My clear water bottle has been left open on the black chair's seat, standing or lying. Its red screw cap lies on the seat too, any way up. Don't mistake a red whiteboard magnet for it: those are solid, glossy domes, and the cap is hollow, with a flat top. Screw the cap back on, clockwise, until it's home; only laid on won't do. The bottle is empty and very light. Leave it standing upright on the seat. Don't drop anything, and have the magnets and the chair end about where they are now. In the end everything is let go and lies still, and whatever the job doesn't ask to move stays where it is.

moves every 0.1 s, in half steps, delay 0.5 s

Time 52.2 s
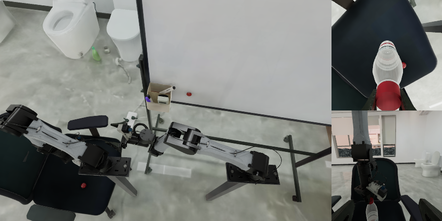C561 R429722339403481515515502599092 L371773324505600508575501434030

hold
L499502502498502501500
L500504506497504503500
L500510508495502504500
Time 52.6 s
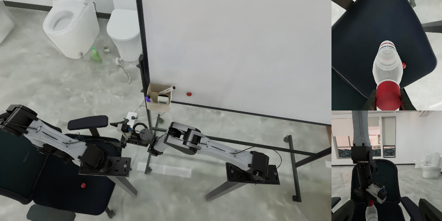C561 R429721339403480515515502599092 L371773324505600508575502434030

L503516510495502504500
L504524505493500504500
L499526502493498504500
L494526500494496502500
L489524499497496503500
L483518499499494504500
L484510496499494502500
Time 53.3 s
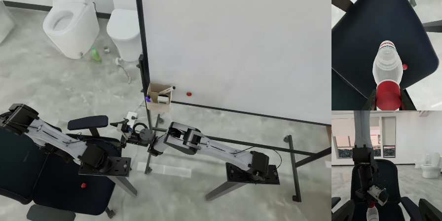C561 R429721339403480515515502599092 L372775325504600507573502432030

L485504498
L487504499
L487504499
L487504499
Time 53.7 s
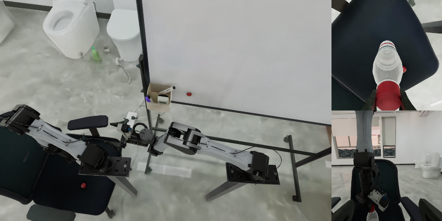C561 R429721339403480515515502599092 L374779325505600506573501432030

L487504499
L489504499
L491504496
L495502495
L495502497
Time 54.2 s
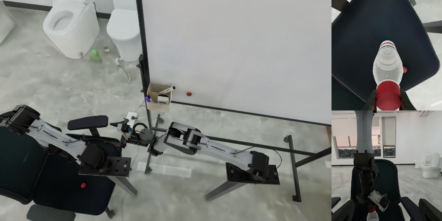C561 R429721339403480515515502599092 L373780326504600506574501432030

L495502497
L495502497
L497502497
L499502496
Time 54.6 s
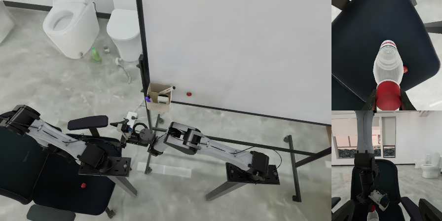C561 R429721339403480515515502599092 L373780326504600506575501433030

L499502496
L499502496
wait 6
L498500499500500500540
L496498501501500502540
L502494499500500500540
L510492499501500498524
L503480503502500499514
L496468507504500501500
L500460506
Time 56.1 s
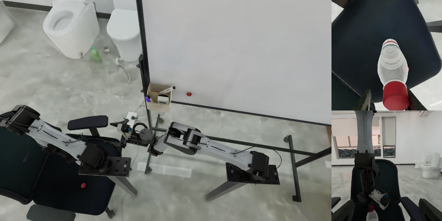C561 R429721339403480515515502599092 L371780326502600507575503434058

L500452508
L496432509
L493416510505500503500
L491400511505500505500
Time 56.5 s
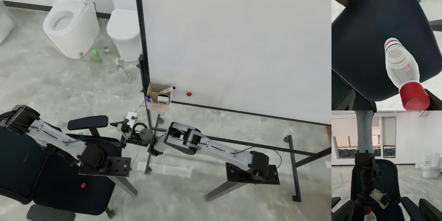C561 R429721339403480515515502599092 L370780326502600506575503434091

L491392511506500507500
L496392507505500505500
L501394504502500501500
L503422503
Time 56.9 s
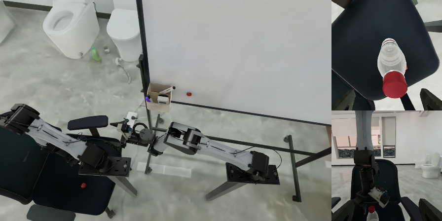C561 R429721339403480515515502599092 L372775326503600506575501434091

L501448502502502501500
L504470501
L504476501
L499478502
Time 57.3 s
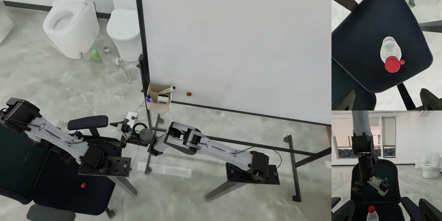C561 R429721339403480515515502599092 L372761326503600506575501434091

L499478502
L499482502
L501488502
L504494501
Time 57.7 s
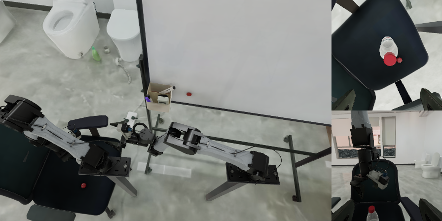C561 R429721339403480515515502599092 L372756325505600505575500434091

hold
hold
hold
hold
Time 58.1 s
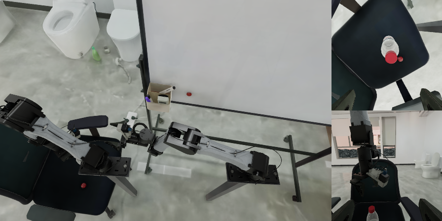C561 R429721339403480515515502599092 L372753326503600506575502434091

hold
hold
hold
hold
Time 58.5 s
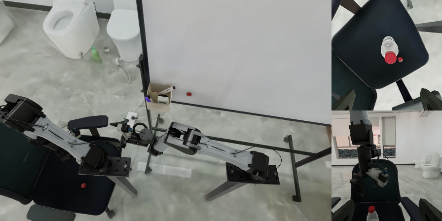C561 R429721339403480515515502599092 L372753326503600506575502434091

hold
hold
hold
hold
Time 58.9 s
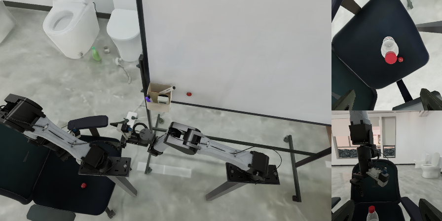C561 R429721339403480515515502599092 L372753326503600506575502434091

hold
hold
hold
hold
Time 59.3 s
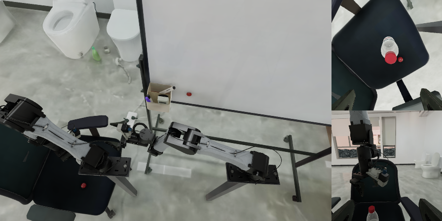C561 R429721339403480515515502599092 L372753326503600506575502434091

done
